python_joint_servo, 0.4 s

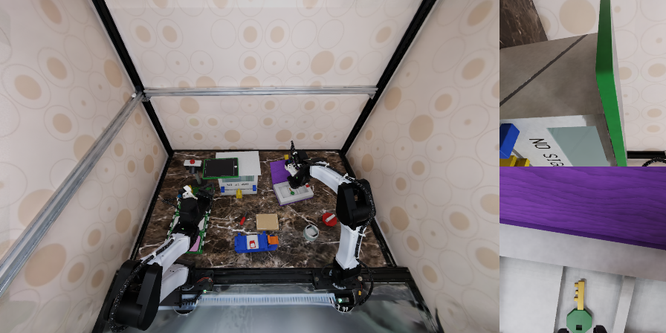R joints 16 116 89 -48 -2 -8, 425 -178 73, 25 11 -96, 41 -91 0, 16. L joints -9 62 15 37 5 -79, 336 231 180, 95 -26 -16, 11 -22 97, 46. Camera -130 60 887, 64 -1 -76, -1 -100 0
right.servo_j([0.277, 2.016, 1.551, -0.836, -0.034, -0.135])
right.gripper.move(0.016)
left.servo_j([-0.163, 1.084, 0.262, 0.648, 0.092, -1.372])
left.gripper.move(0.046)

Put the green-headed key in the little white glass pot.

right.servo_j([0.280, 2.016, 1.552, -0.835, -0.034, -0.136])
right.gripper.move(0.015)
left.servo_j([-0.047, 1.219, 0.205, 1.010, 0.210, -1.545])
left.gripper.move(0.045)
